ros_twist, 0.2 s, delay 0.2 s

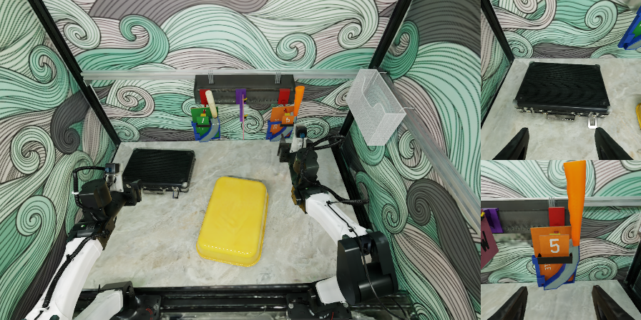R 469 -241 321, 100 1 0, 1 -100 0, 62. L 338 325 231, 91 1 -42, 1 -100 -1, 63. Camera -126 -55 908, 64 0 -77, -1 -100 0

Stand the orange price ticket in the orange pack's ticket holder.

right_twist: {linear: {x: -0.179, y: -0.115, z: -0.134}, angular: {x: -0.04, y: 0.63, z: 0.00}}
right_gripper: {position: 0.063}
left_twist: {linear: {x: 0.000, y: 0.000, z: 0.000}, angular: {x: 0.00, y: 0.00, z: 0.00}}
left_gripper: {position: 0.064}
